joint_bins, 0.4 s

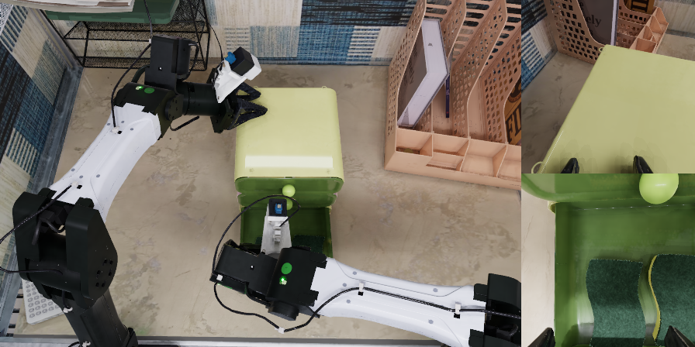R joints 73 103 78 -52 27 71, 192 30 121, 49 6 -87, -1 -100 -7, 77. L joints -14 111 95 -28 51 36, 453 61 239, 25 -86 -44, -96 -29 2, 36. Camera 10 40 858, 43 2 -90, 2 -100 -1

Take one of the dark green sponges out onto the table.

121 133 135 129 122 123 211 128 128 128 128 128 128 97
